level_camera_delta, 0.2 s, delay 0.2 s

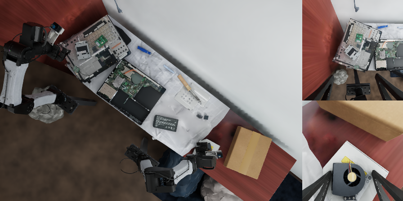R 345 1236 -260, 58 81 11, 18 1 -98, 95. L -431 962 300, 26 90 35, 81 0 -59, 95. Camera 1265, 0 100 4, 100 0 0

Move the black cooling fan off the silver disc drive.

R497507505499498502500
